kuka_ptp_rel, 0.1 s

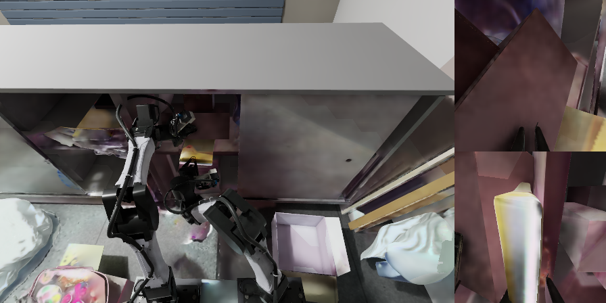R joints 48 118 62 54 54 90, 440 109 480, 99 -10 -2, -3 -1 -100, 24. L joints 8 113 107 -36 56 59, 515 101 590, 53 -77 -37, -84 -40 -37, 8. Camera -78 -36 1148, 65 1 -76, -1 -100 -2

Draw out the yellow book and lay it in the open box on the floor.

R: PTP_REL {A1 0.61, A2 -0.60, A3 -0.90, A4 0.26, A5 0.63, A6 0.05}
R: GRIP(0.0)
L: GRIP(8.5)
